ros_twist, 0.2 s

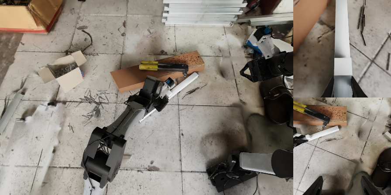R 271 -403 309, 47 1 -88, 0 -100 -2, 64. L 392 -166 23, 20 -65 -73, -94 -33 4, 24. Camera 70 47 814, 41 -15 -90, -35 -94 0

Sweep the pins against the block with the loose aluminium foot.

right_twist: {linear: {x: 0.000, y: 0.000, z: 0.000}, angular: {x: 0.00, y: 0.00, z: 0.00}}
right_gripper: {position: 0.064}
left_twist: {linear: {x: -0.055, y: 0.063, z: 0.016}, angular: {x: -0.03, y: -0.02, z: 0.19}}
left_gripper: {position: 0.000}
